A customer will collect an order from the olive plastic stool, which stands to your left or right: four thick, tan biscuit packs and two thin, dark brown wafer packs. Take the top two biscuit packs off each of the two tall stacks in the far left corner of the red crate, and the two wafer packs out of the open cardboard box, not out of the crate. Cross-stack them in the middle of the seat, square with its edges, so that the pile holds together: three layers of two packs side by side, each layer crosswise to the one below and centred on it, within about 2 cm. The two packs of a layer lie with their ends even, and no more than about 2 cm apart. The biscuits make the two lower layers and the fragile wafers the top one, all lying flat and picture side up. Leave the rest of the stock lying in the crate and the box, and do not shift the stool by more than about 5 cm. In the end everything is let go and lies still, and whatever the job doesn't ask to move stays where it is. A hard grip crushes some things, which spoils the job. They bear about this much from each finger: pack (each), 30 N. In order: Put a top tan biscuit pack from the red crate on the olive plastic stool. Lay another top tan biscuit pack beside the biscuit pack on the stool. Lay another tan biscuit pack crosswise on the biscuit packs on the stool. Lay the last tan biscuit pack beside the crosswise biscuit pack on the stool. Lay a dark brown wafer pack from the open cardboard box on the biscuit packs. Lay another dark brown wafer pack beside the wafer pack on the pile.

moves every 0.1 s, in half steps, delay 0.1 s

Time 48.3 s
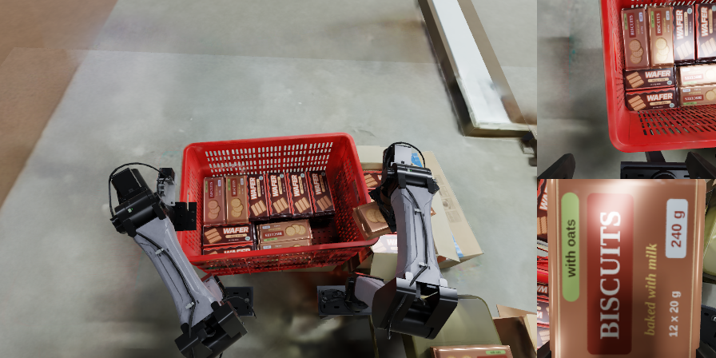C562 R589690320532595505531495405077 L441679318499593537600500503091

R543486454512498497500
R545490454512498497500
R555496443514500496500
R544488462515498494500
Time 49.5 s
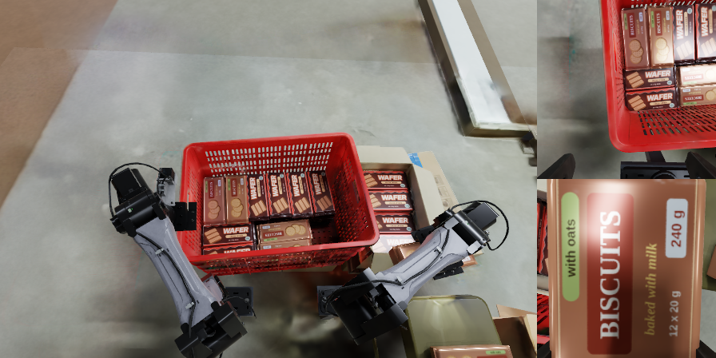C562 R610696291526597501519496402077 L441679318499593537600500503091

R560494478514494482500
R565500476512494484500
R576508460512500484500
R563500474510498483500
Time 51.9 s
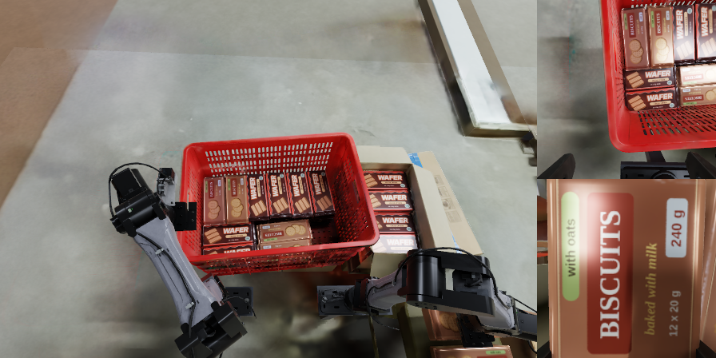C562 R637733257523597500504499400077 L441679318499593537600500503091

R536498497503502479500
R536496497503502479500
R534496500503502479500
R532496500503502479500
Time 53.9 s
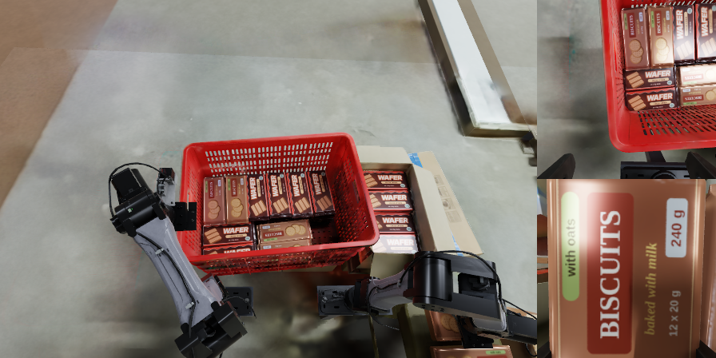C562 R641736257532595501504500400077 L441679318499593537600500503091

R499504494494496501500
R500510488488494500500
R500520486486494500500
R500530482486494500500
R498536484486494502500
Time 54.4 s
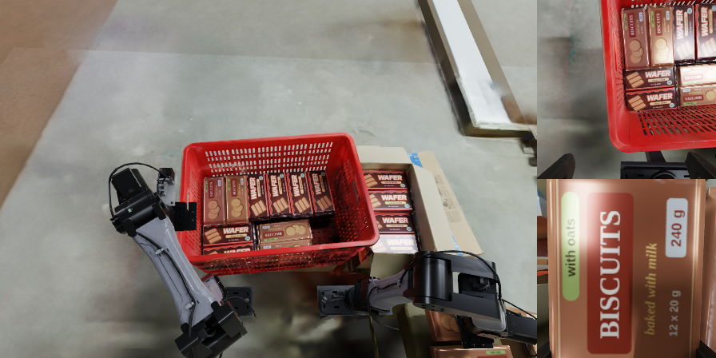C562 R642736257533594500504499400077 L441679318499593537600500503091

R498540486488494503500
R497540488491498505500
R493536491493500505500
R491530491493500505500
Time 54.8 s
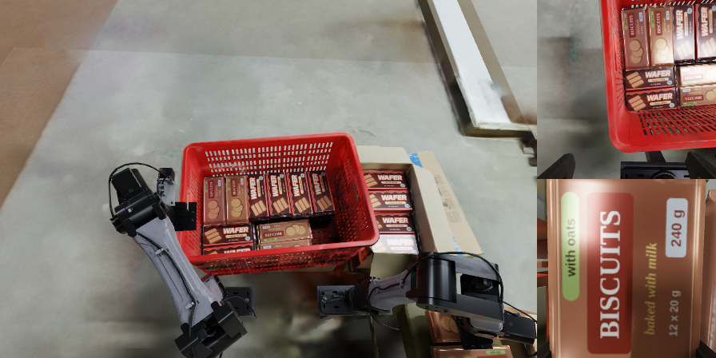C562 R643738256535594499505497400077 L441679318499593537600500503091

R491528491495500507500
R493526491493500507500
R493526491493500507500
R493524491493500507500
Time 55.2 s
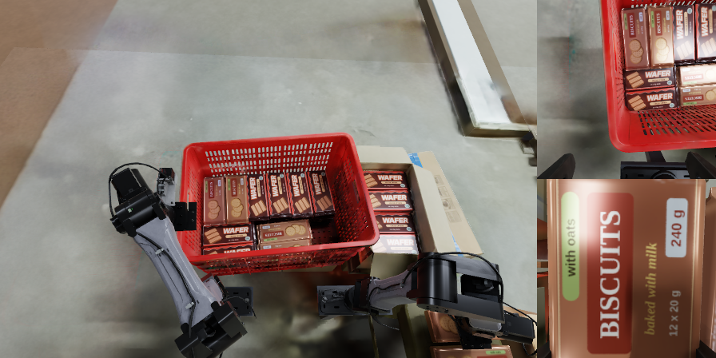C562 R642739256535594498504497400077 L441679318499593537600500503091

R491520493495500507500
R493512495497498504514
R496506499498498502508
R496504501
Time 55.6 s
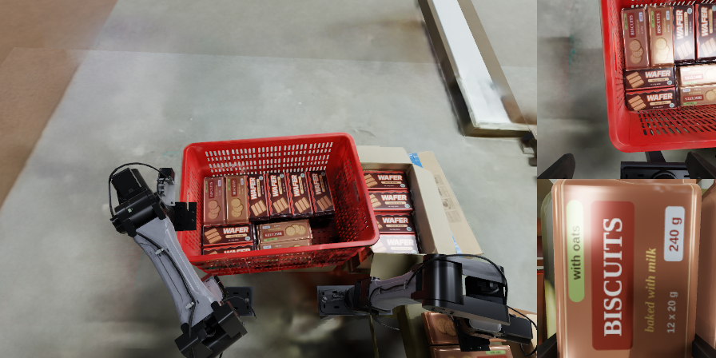C562 R643741255534594496504495400087 L441679318499593537600500503091

R490506503
R488508503
R488508503
R490508503
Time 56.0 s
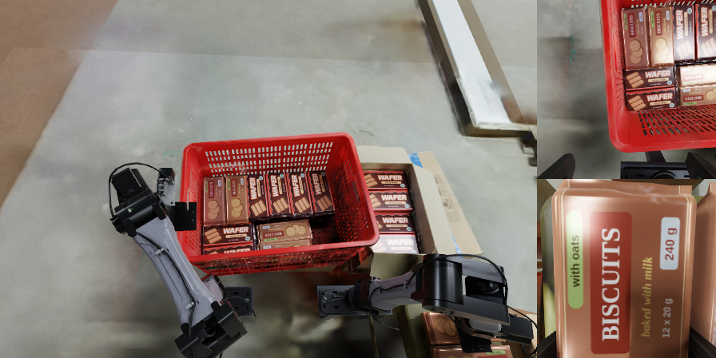C562 R643741255534594496505494400085 L441679318499593537600500503091

R490496503
R490484503
R492472503
R496460501
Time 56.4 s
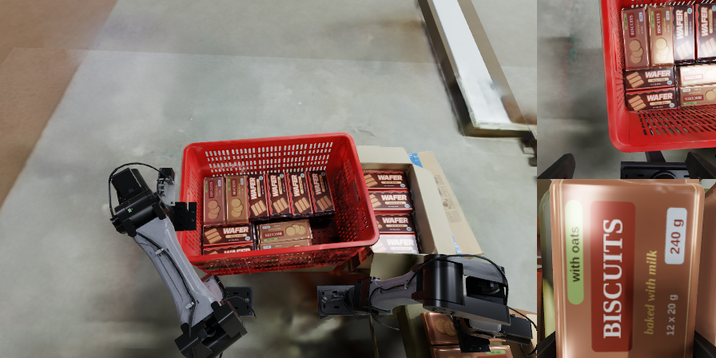C562 R641742255531595497505495400085 L441679318499593537600500503091

R506446499
R514434496499500492500
R516422496499500492500
R512416497499500494500
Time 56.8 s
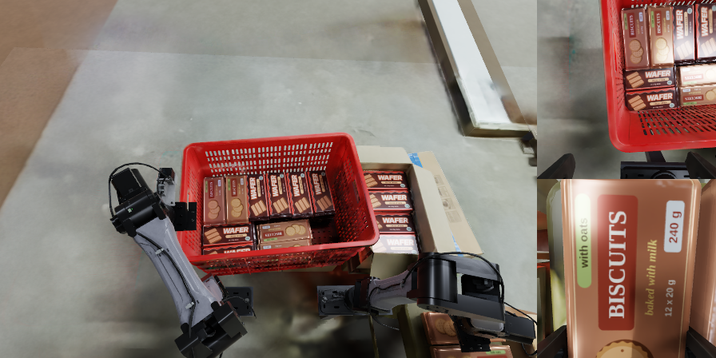C562 R641737255531595497505495400085 L441679318499593537600500503091

R498398512499488496508
R483384528500474498508
R452382554502462500505
R425392576502454502500
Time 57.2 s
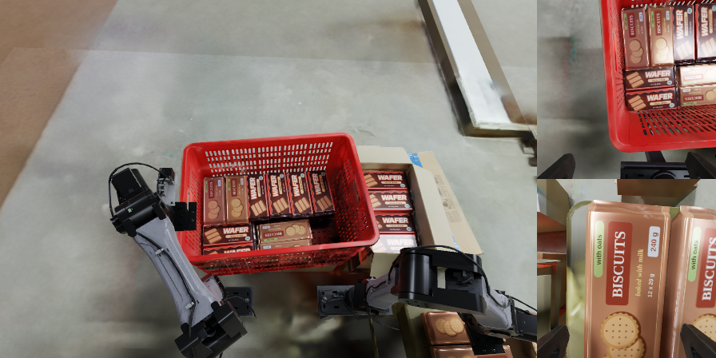C562 R640723256533594497512492401092 L441679318499593537600500503091

R412420588505454505500
R408444584509460507500
R407466578509466509500
R425484558509476511500
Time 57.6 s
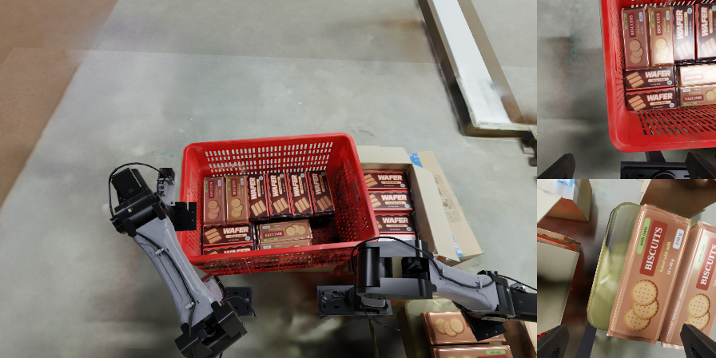C562 R629711267534594502532490406092 L441679318499593537600500503091

R427484560509476509500
R427482560509478507500
R416478571509474505500
R432480555508480503500
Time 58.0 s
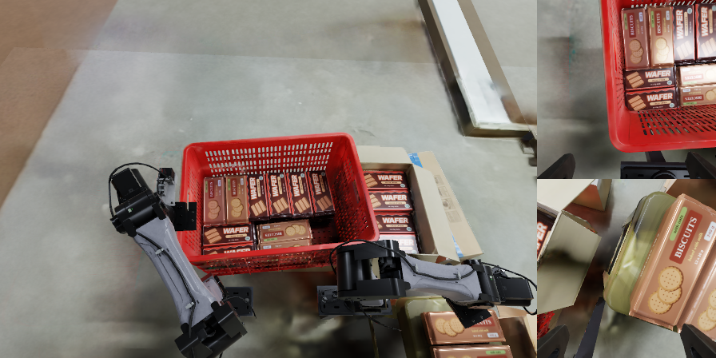C562 R620709275531595506544491411092 L441679318499593537600500503091

R430484553509484505500
R424490554509484507500
R414488565509482507500
R429488545507490505500
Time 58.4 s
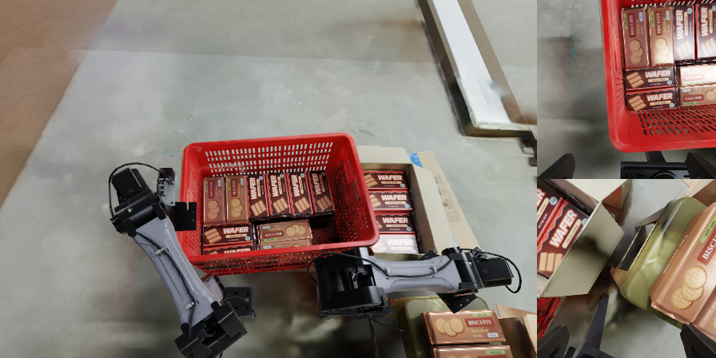C562 R611707284530595512557492418092 L441679318499593537600500503091

R428492539507494507500
R424496540505494507500
R413494549505490507500
R432494533503496506500
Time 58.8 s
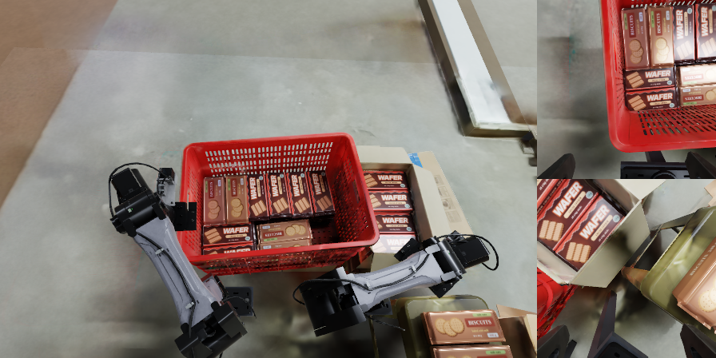C562 R601705293527594518567495426092 L441679318499593537600500503091

R435498526501502506500
R433500527501502506500
R420498538501496504500
R442496519
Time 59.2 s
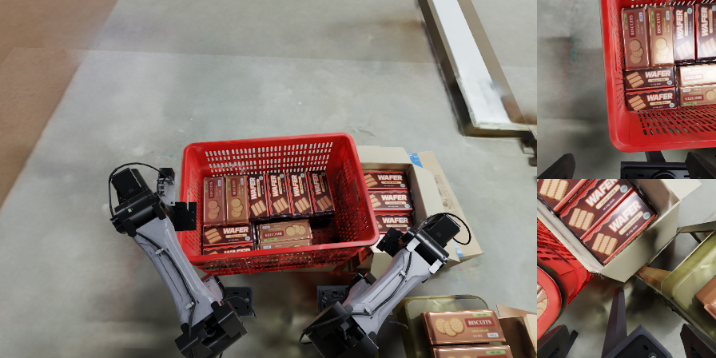C562 R590705301523595521575496435092 L441679318499593537600500503091

R448498517500510502500
R448498521500510502500
R432496535502500502500
R454494522502508500500
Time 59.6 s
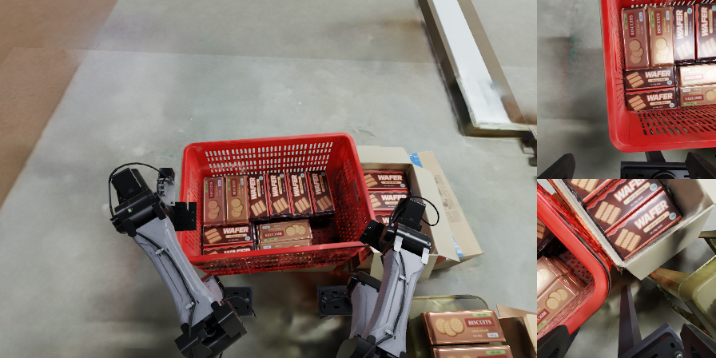C562 R579705307520595524582497442092 L441679318499593537600500503091

R459494523502512500500
R458492532504510498500
R441488546506502499500
R461482541510506499500
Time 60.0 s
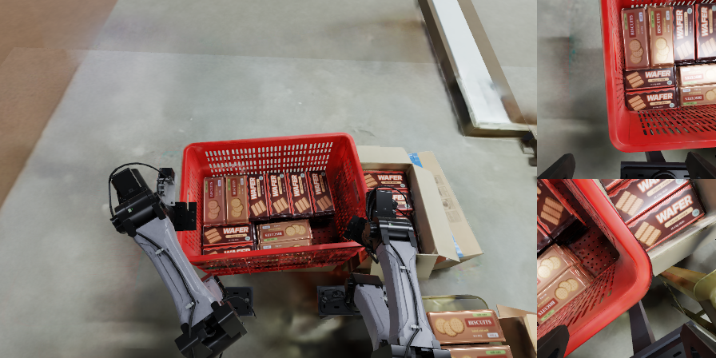C562 R569708311518596519585495448092 L441679318499593537600500503091

R462480551514508498500
R455480558516504500500
R438482566516496500500
R453480556516502500500
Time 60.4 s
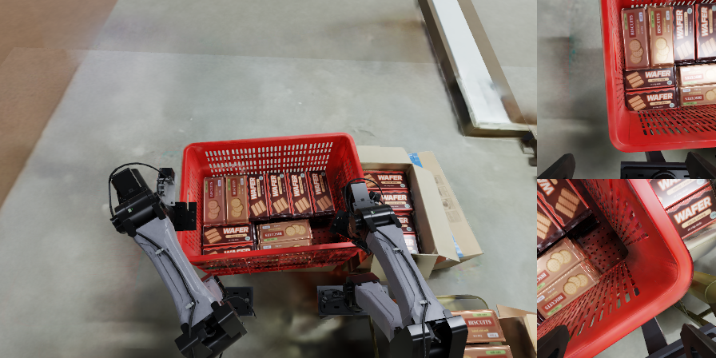C562 R561708317517597520588494453092 L441679318499593537600500503091

R453482558514502502500
R447482561516500502500
R434484569514494502500
R449484557514498502500
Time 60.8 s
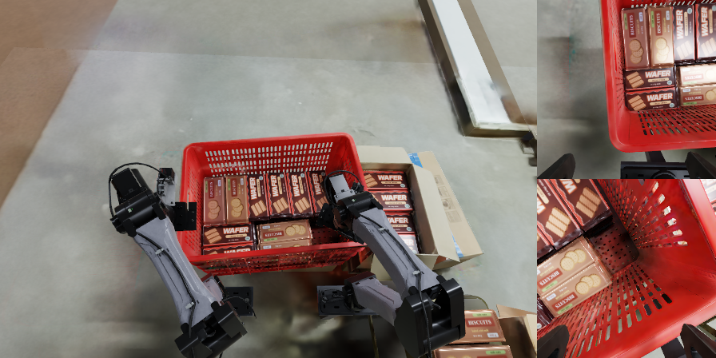C562 R552710323516597520591494458092 L441679318499593537600500503091

R449486557515498504500
R443486560515496504500
R428490566512492502500
R443488556512496502500
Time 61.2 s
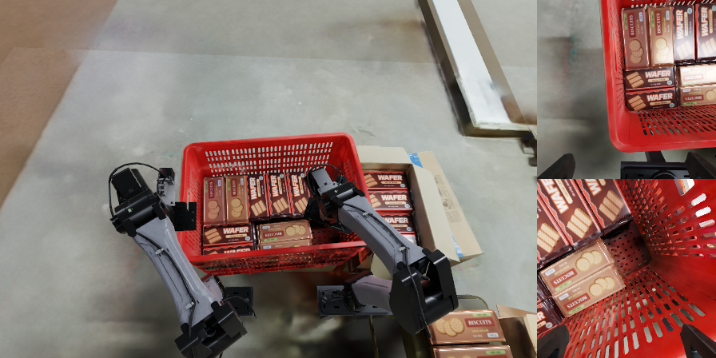C562 R543711330514597522593494464092 L441679318499593537600500503091

R443488556515496504500
R441488558513494504500
R429494563510492503500
R442492554510494503500
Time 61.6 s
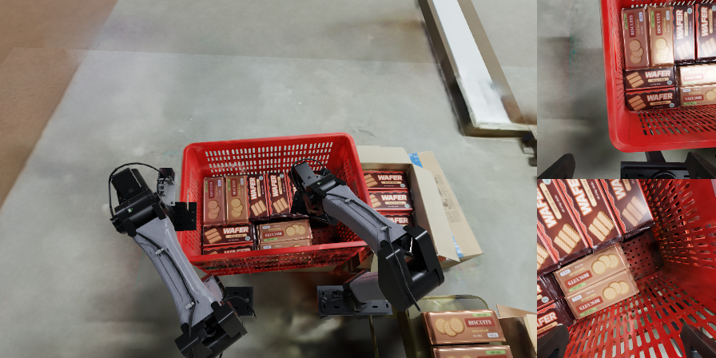C562 R534713337513596523595495470092 L441679318499593537600500503091

R440494552511494505500
R436494554511492505500
R425498562510488503500
R440496550510492503500
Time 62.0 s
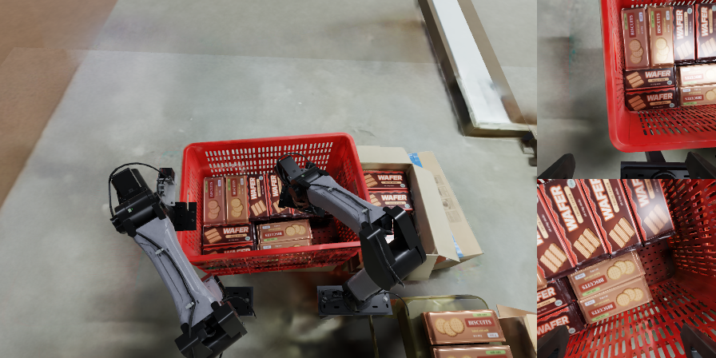C562 R525716344511596525597496475092 L441679318499593537600500503091

R440498548508490503500
R436498550508488503500
R423504558508486503500
R437502544506488503500
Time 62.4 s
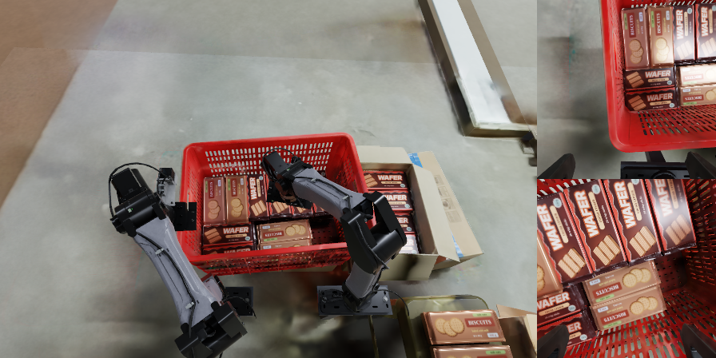C562 R516719350509596527598497481092 L441679318499593537600500503091

R437504542506488503500
R433506545506488503500
R420512552506484503500
R435508541506488503500
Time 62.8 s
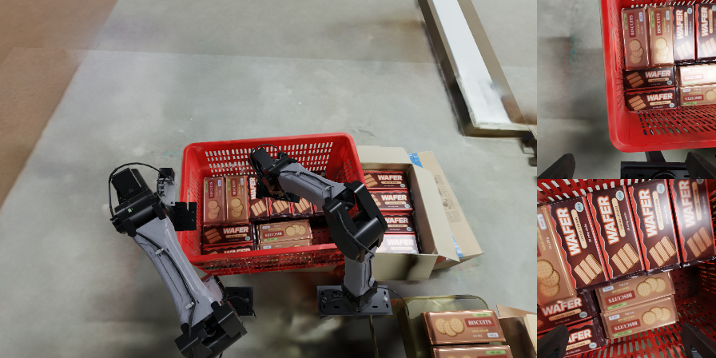C562 R506722356507596528599497487092 L441679318499593537600500503091

R436512538504488503495
R432514539504488503495
R419520548505486505492
R436516534504488503492
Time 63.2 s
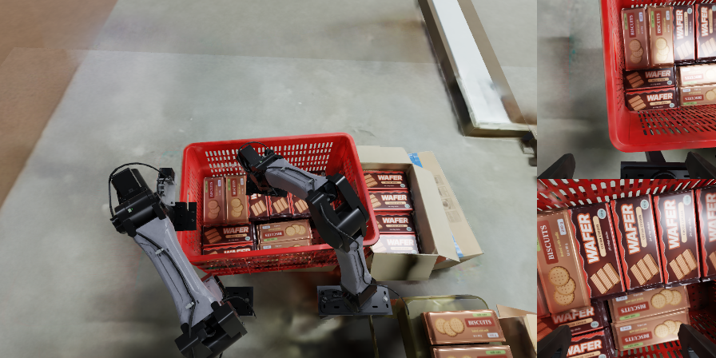C562 R497727362505595529600497493085 L441679318499593537600500503091

R437520530502488504493
R431522531503488506500
R418532539503486506500
R435526524501488506500
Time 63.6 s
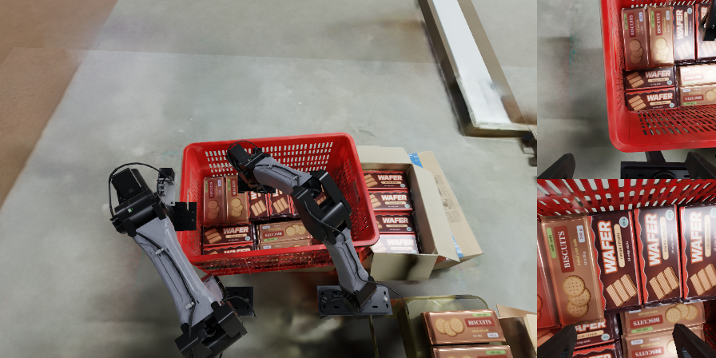C562 R489732367503595531600497498079 L441679318499593537600500503091

R436532520501490504500
R434536520501490506500
R423544528503488506500
R441538515501490504500
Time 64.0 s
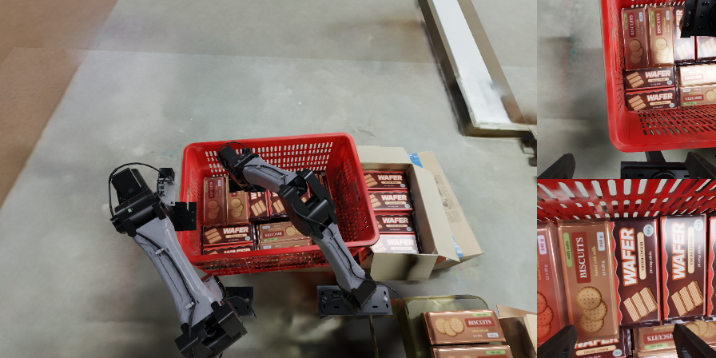C562 R480739371502595531600497503079 L441679318499593537600500503091

R445544509501492504500
R446544507501494506500
R441548511503494508500
R446548507501494506500
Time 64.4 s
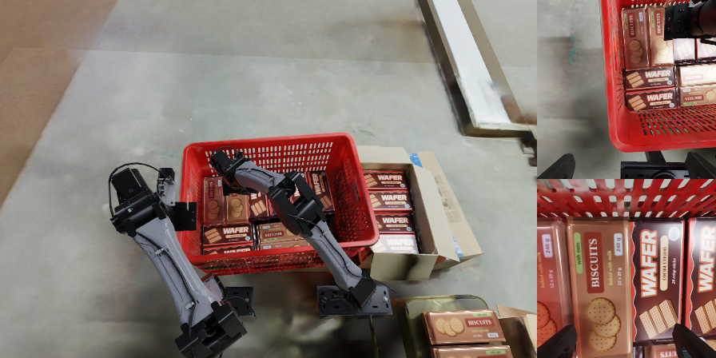C562 R474748372501595531600497507079 L441679318499593537600500503091

R456542504501496506500
R466532504501498506500
R472524504503498508500
R474518505503498508500
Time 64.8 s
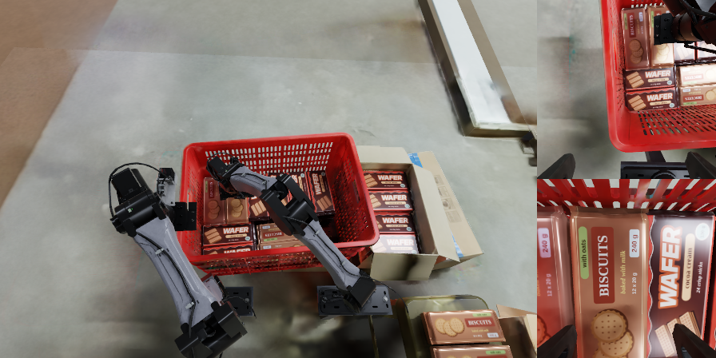C562 R472755372501595531600496508079 L441679318499593537600500503091

R474518503503500508500
R478522499
R479524497
R479522497
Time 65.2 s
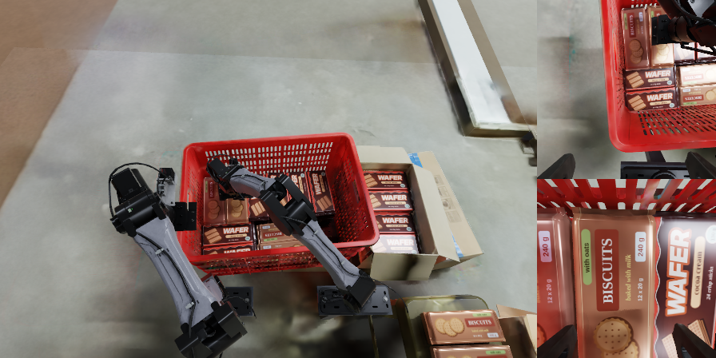C562 R470758373500595532600497509079 L441679318499593537600500503091

R480518499
R480512501
R482506502
R480500503
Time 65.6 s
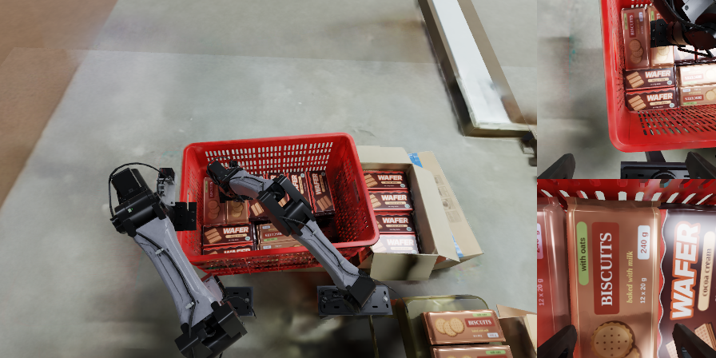C562 R470760372500595531600497509079 L441679318499593537600500503091

R480498503
R482498502
R482498502
R484498500
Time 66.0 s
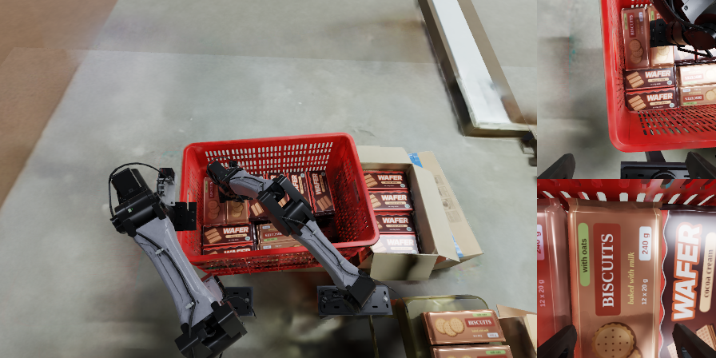C562 R469760373500595532600497509079 L441679318499593537600500503091

R488500500
R494502499
hold
hold
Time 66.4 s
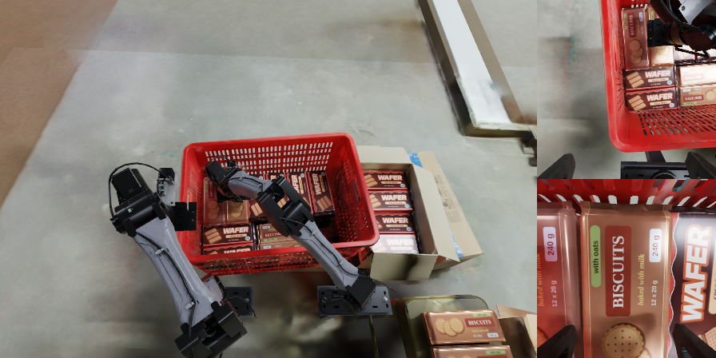C562 R468760372498595532600499509079 L441679318499593537600500503091

hold
hold
R498510496500498500500
R495520493
R495532493
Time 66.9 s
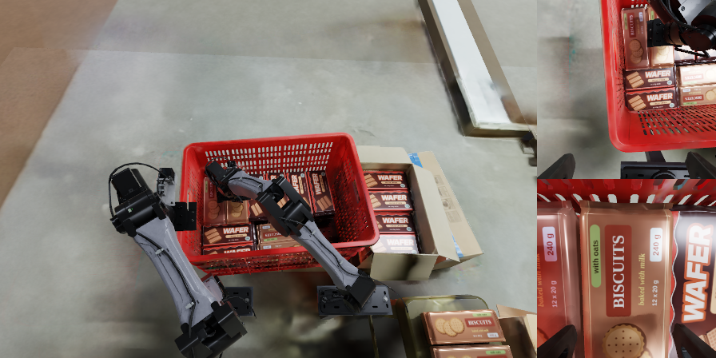C562 R467761373497595532600500509079 L441679318499593537600500503091

R497542492
R499546494
R501544496
R500532498
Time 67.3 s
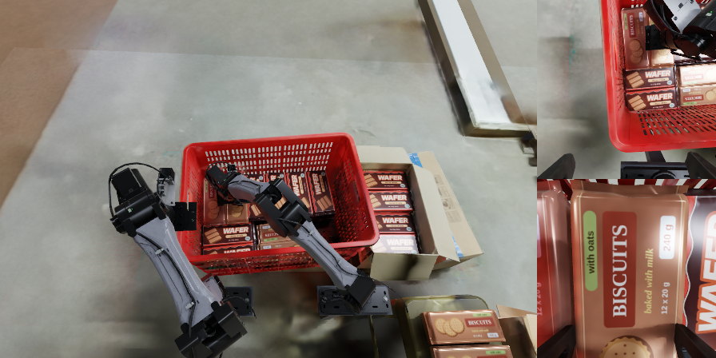C562 R468768371498595531600499509079 L441679318499593537600500503091

R496518501
R496514502
R498516500
R496514501
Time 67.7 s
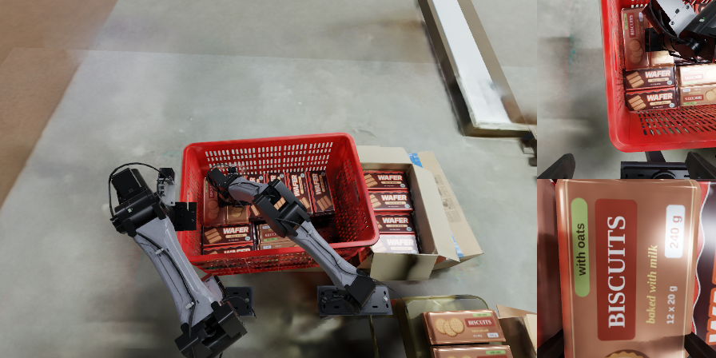C562 R467770371498595531600499509079 L441679318499593537600500503091

R498512500
R496510501500498500495
R496506501500498500495
R498504500500498500492
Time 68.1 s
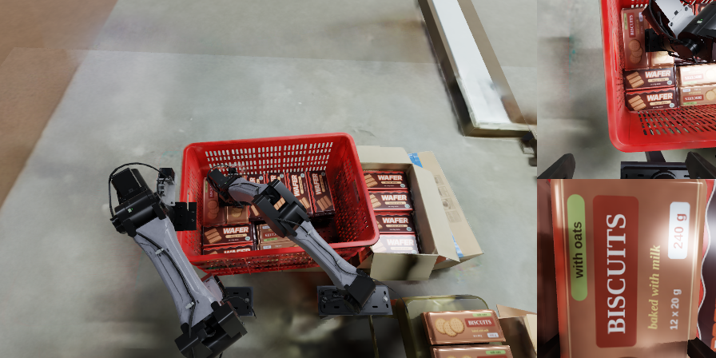C562 R467771371498595532600499509075 L441679318499593537600500503091

R498502498500498500492
R498500500500498500492
R498500500500498500495
R498500500500498500495
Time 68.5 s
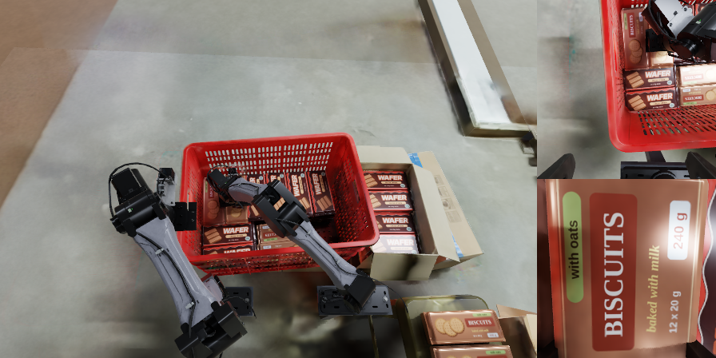C562 R467772371498595532600499509072 L441679318499593537600500503091

R498482500500500500506
R498464500
R498448496
R499430494
R499412490
R500394482
R499368476
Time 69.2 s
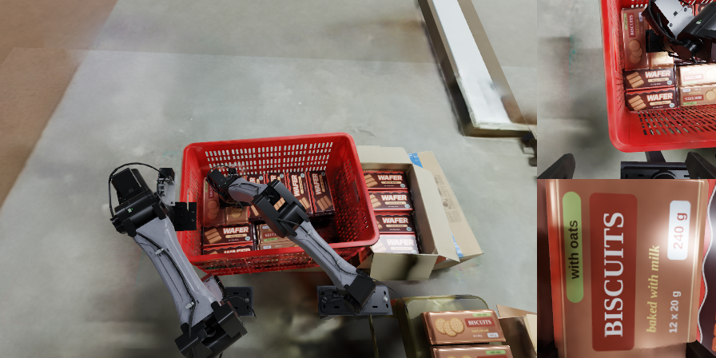C562 R468771369499596530599498510072 L441679318499593537600500503091

R495344478504500503500
R493360489507502505500
R497374490507502505500
R512380500506510503500
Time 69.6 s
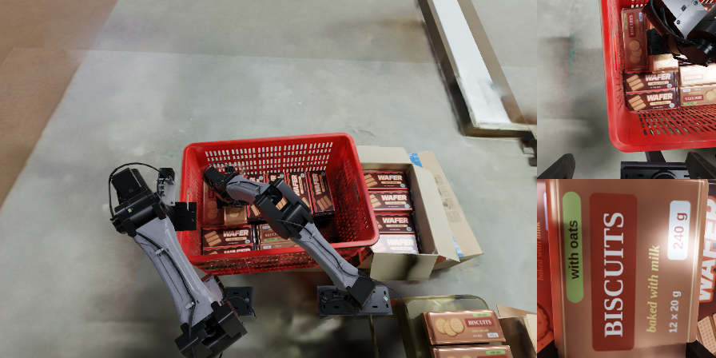C562 R466758367497595531599500512072 L441679318499593537600500503091

R531374506502518500500
R536358516504522499500
R529364521506520501500
R533352524511524505500
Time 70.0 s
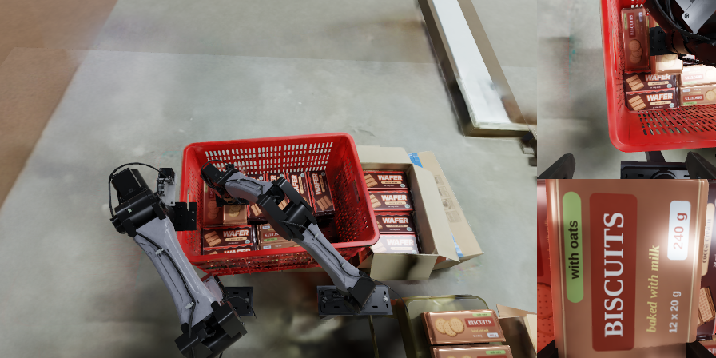C562 R468751364501596527600497507072 L441679318499593537600500503091

R547346524511530505500
R547366522510526503500
R557364521510530501500
R549386518510524501500
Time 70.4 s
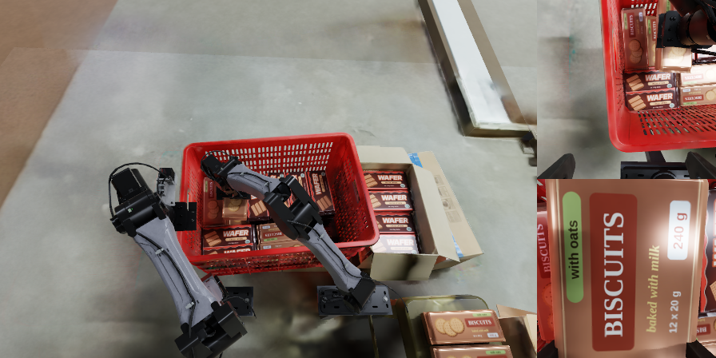C562 R471741366501596527600499497072 L441679318499593537600500503091

R564382508510530499500
R577372502512534498500
R590362497512538498500
R581382500512532497500
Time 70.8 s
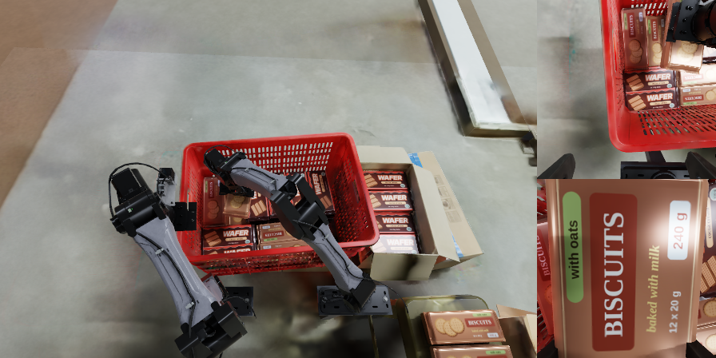C562 R477733364504597526599500486072 L441679318499593537600500503091

R565406504512524497500
R574418495511526493500
R592418480507532491500
R608402474509538493500
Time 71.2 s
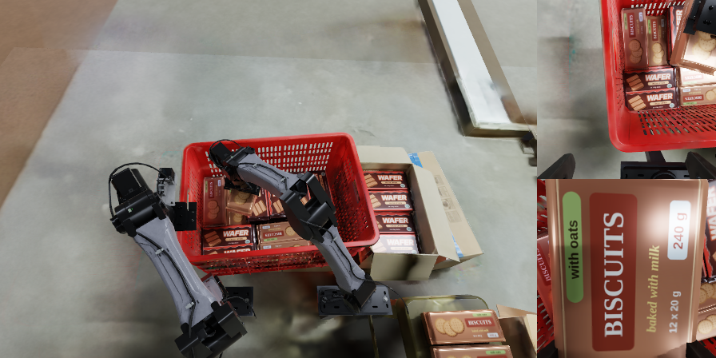C562 R483728363507597525597499476072 L441679318499593537600500503091

R593398486511534495500
R595396486514536496500
R598406480511536495500
R613414466509540491500
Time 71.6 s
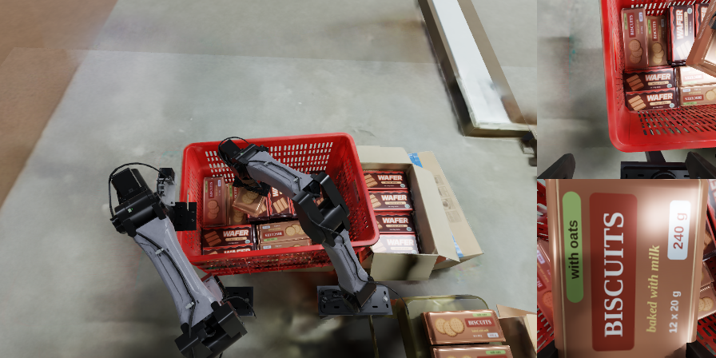C562 R492719360509596525592501462072 L441679318499593537600500503091

R599424471509534491500
R601424469509534491500
R604426465509536491500
R617426455507538491500
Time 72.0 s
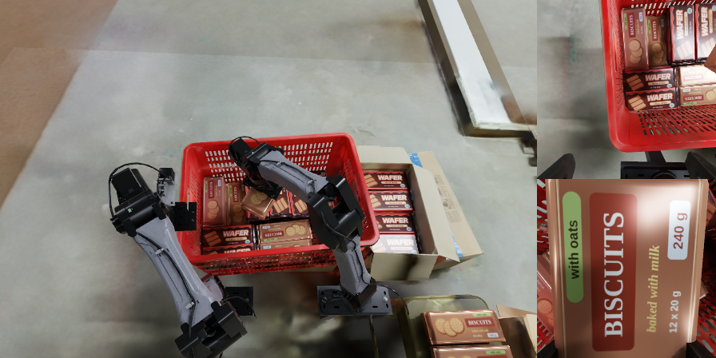C562 R502714356513597523586500449072 L441679318499593537600500503091

R602430463509532491500
R604432461509532491500
R606436458509534489500
R618438447507538489500
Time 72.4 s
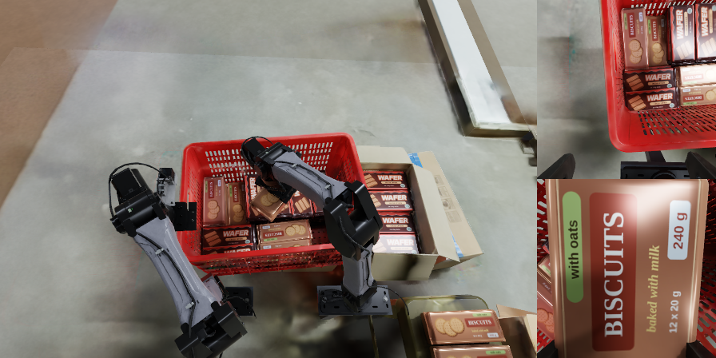C562 R511710351516597521578501437072 L441679318499593537600500503091

R603442457506532487500
R605444452506532487500
R606448448504534487500
R619452439502538488500
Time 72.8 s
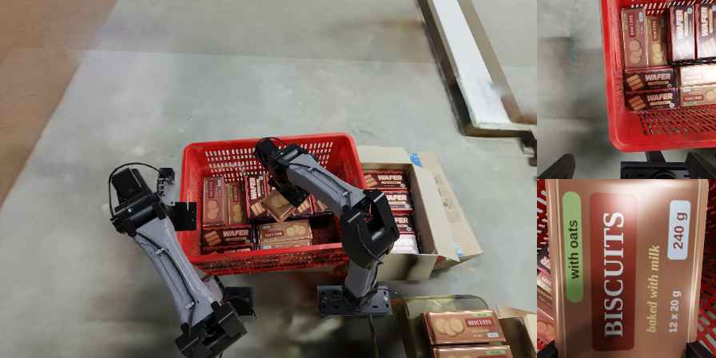C562 R521706346518596519568502427072 L441679318499593537600500503091

R606452446502532488500
R604454445502530488500
R605458438502530488500
R616460429500536486500
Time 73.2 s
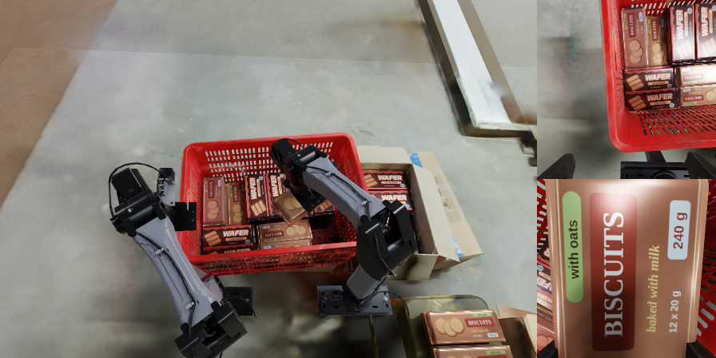C562 R532702342521596516557502418072 L441679318499593537600500503091

R601460437500530486500
R601462435500530486500
R604466430500530486500
R615468421498534486500
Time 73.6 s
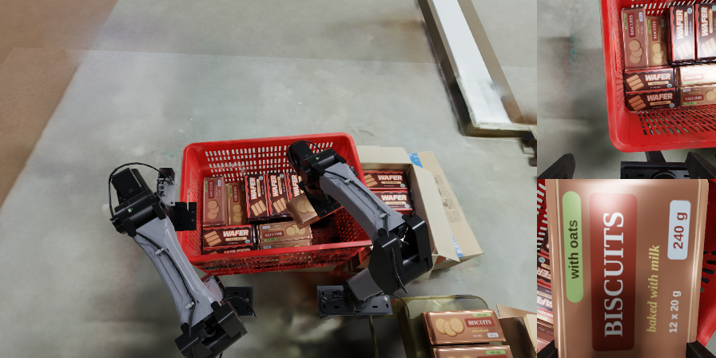C562 R542700336522597514544502410072 L441679318499593537600500503091

R598468431498528486500
R596470429496528486500
R597476425496530484500
R608478414494534485500
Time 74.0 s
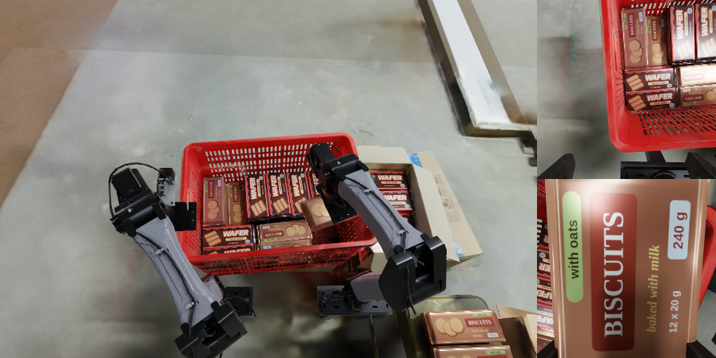C562 R553697331524596511530503405072 L441679318499593537600500503091

R591478420494526485500
R589478420494526487500 L502508504
R592480418494526487500 L505516509498498502500
R602482411492532487500 L507526511
